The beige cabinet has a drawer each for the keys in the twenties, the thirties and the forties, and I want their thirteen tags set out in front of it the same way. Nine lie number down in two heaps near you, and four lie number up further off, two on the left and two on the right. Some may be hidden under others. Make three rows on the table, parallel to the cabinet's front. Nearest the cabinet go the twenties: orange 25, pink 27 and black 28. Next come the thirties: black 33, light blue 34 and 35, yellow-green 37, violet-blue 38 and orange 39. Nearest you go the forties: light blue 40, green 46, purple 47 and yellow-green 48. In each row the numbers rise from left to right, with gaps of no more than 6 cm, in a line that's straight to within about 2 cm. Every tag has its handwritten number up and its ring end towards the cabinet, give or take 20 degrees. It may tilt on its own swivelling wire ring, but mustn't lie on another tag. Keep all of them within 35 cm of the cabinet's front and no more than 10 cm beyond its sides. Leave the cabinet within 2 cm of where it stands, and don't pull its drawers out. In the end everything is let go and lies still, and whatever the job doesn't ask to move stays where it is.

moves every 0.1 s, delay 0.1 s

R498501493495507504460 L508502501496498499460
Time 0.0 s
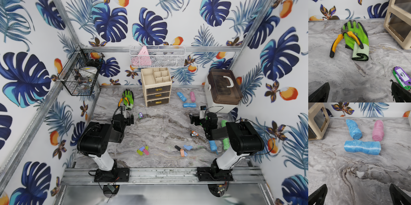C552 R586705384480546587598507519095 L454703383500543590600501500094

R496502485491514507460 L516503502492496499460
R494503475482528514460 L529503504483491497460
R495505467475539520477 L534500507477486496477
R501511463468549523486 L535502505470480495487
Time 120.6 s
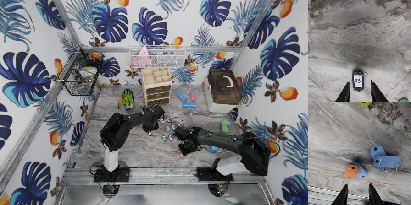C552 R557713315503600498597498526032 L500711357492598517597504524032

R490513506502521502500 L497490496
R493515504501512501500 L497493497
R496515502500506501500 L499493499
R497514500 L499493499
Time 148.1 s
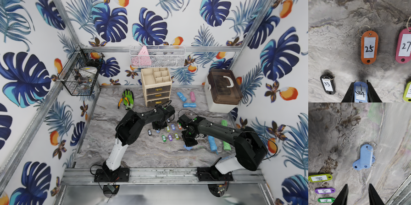C552 R561710327497600494525495403032 L513717360484598512596513525020

R511502493496502495500 L490506494497499505500
R507501494497501496500 L492502496498499504500
R504501496498500498500 L496500498
R502500498 L498499500
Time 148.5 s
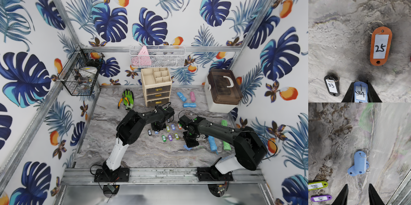C552 R564710326502600491523491403032 L510719359479597510595518525020

hold
L501498502
L502498502
L502499502
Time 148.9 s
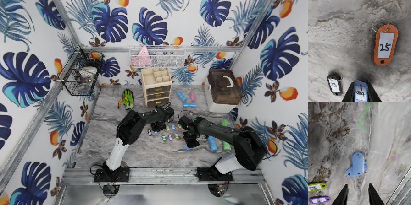C552 R564710325502600491523490403032 L510719358478597509595519525020

L502498502
L502498502
L502499502
hold
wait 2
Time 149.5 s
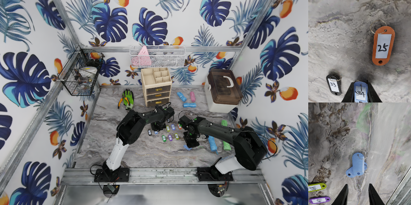C552 R564710325502600491523490403032 L510718359479597510595518525020

R508503501502499501510 L500500500500500499514
R517507502504498501510 L500499500500500499513
R517512503506498502505 L501488500500500499509
R510514507507497502500 L501477500
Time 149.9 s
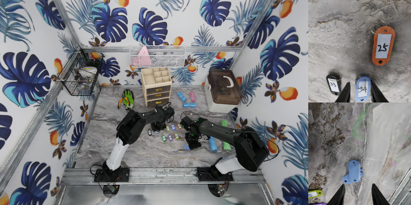C552 R570713323503599490522490403041 L510718359479597510595518525032

R501515509507497502500 L501468500
R497514511506498502500 L500463499
R496512510505498502500 L498470497
R496511510504499502500 L497477496
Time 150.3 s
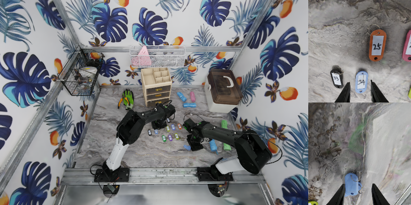C552 R571717324501600493525493403041 L511712360478597509595519525032

R497510508504499501500 L497482496
R497508507503500501500 L499485498
R497506507503500501500 L500485499
R497503507 L500485499
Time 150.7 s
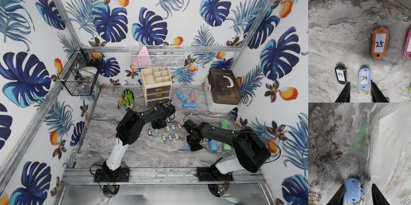C552 R571719324501600494525494403041 L510711359477597508595520525032

R497502506 L501487500
R498502505 L501491500
R498502505 L500498499
R499502504 L500502499
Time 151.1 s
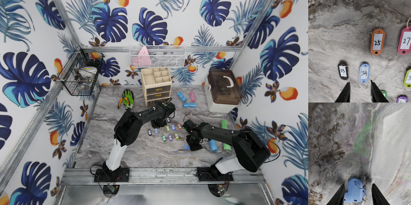C552 R570720325500600495525495403041 L510707359479597510595517525032

R499501503 L501502499
L501502499
L501502499
L500502499
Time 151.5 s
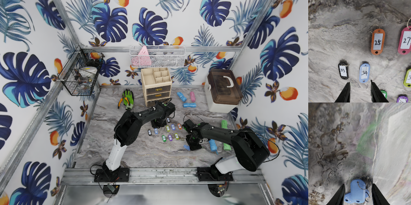C552 R570720326500600496525496403041 L510707359479597510595517525032

L500502500
L500502500
L500502500
hold
R500500500500500500472
R500501500500500500472
R500501500500500500485
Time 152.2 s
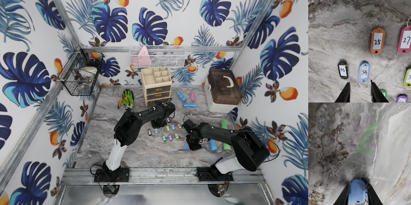C552 R570720326500600496525496403019 L510707359480597510595517525032

R500501499500500500495
R500488499500500500495
R500475499500500500495
R500466499500500500506
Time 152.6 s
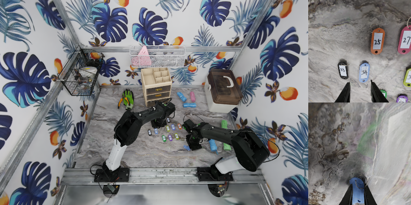C552 R570718326500600496525496403014 L510707359480597510595517525032

R500461500
R502472497
R500500500500500500500
R500500500
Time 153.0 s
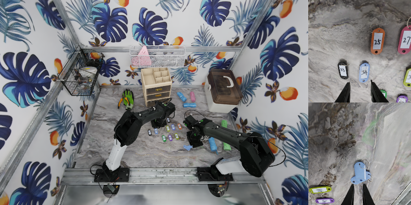C552 R569710327499600498525498403014 L510707359480597510595517525032

hold
R499496502
R499496502
R499496502
R498496502
R498496502
R498496502
R499496502
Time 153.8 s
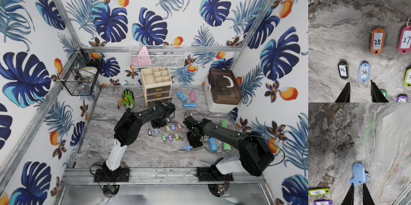C552 R569711327499600497525498403014 L510708359480597510595517525032

R499497501
hold
hold
hold
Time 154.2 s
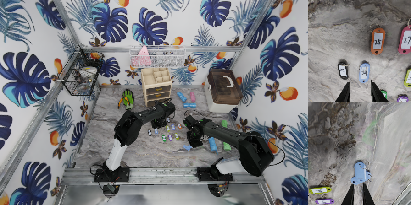C552 R569711327499600498525498403014 L510708359480597510595518525032

hold
hold
R501507499501497500519
R503514498502493500519
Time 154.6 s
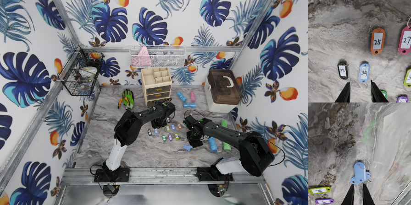C552 R569710327499600498525498403022 L510708359480597510595517525032

R503520498502492500510
R503523498502493500500
R500520501502495500500
R499519502501497500500
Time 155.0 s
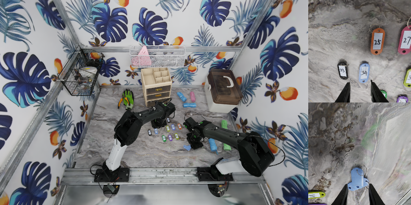C552 R570715327499600499531499405032 L510708359480597510595517525032

R500518501
R500517499
R501515498
R501514498
